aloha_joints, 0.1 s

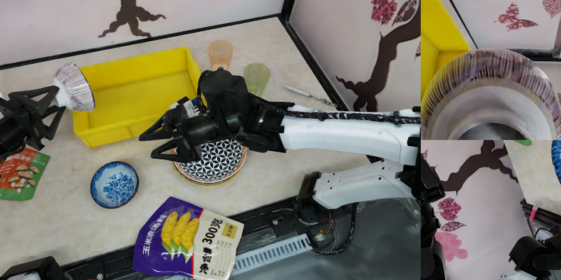R joints 48 67 40 7 -33 99, 179 23 224, 13 95 -30, -39 -23 -89, 45. L joints -2 56 38 2 40 -75, 314 190 262, 72 -66 -21, 9 -20 97, 45. Camera -112 -12 711, 48 -15 -87, -29 -96 0
[-0.031, 0.970, 0.664, 0.029, 0.706, -1.305, 0.48, 0.833, 1.175, 0.694, 0.124, -0.577, 1.728, 0.49]

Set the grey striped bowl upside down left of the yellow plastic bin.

[0.031, 1.036, 0.751, -0.150, 0.626, -1.168, 0.00, 0.895, 1.237, 0.825, -0.127, -0.418, 1.696, 0.49]
